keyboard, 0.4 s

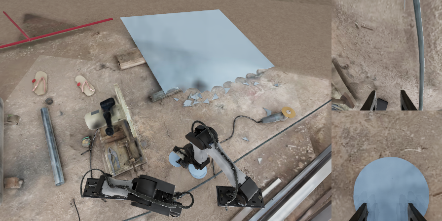R 112 1189 350, -48 83 28, 55 3 84, 52. L -21 1094 109, -5 96 27, 19 28 -94, 32. Camera 1224, 1 85 52, 100 -2 0

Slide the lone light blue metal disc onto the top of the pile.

R> d15 r1 w13 k10 e10 l6 x1 L> d3 f11 w32 i8 q13 l4
